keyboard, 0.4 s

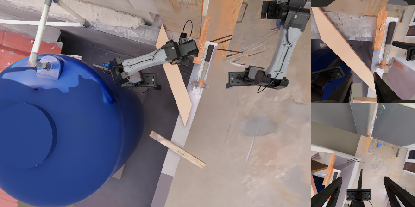R 347 1087 396, -1 88 47, 100 1 0, 92. L -59 1236 215, 8 99 6, 97 -6 -22, 47. Camera 1400, -15 99 -1, 99 15 0

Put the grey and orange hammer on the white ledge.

L> d35 f21 s20 k2 e1 x1
